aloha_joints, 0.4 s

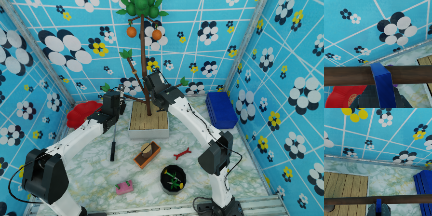R joints 35 117 126 -50 39 9, 495 -92 324, 84 -19 -52, -4 -96 29, 6. L joints -24 102 82 -8 -28 16, 510 167 253, 90 12 -41, -9 -89 -46, 38. Camera -65 -43 839, 65 -4 -76, -7 -100 -1
[-0.418, 1.774, 1.427, -0.134, -0.494, 0.275, 0.41, 0.611, 2.044, 2.206, -0.879, 0.687, 0.163, 0.06]

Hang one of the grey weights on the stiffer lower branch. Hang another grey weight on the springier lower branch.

[-0.404, 1.809, 1.474, -0.141, -0.482, 0.288, 0.00, 0.594, 2.089, 2.281, -0.902, 0.675, 0.148, 0.00]
